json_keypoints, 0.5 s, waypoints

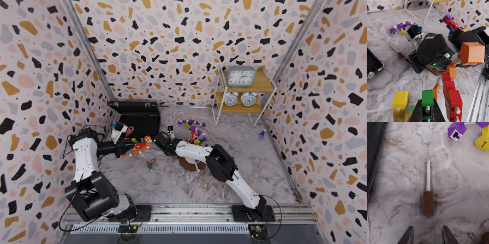R 392 120 43, 71 -1 -70, 0 -100 1, 30. L 255 288 240, 42 -79 -44, -72 -59 38, 11. Camera -129 62 879, 64 -2 -77, 0 -100 2
{"right": {"points": [306.6, 121.0, 127.2, 392.3, 145.0, 43.0, 392.4, 95.0, 43.7]}, "left": {"points": [204.6, 383.5, 292.5, 244.0, 279.2, 245.6, 266.1, 297.3, 234.0]}}

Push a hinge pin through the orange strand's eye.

{"right": {"points": [327.4, 121.5, 103.8, 413.5, 147.9, 20.6, 413.9, 97.3, 20.4]}, "left": {"points": [204.8, 383.5, 292.4, 248.0, 282.3, 243.5, 262.3, 294.1, 235.9]}}
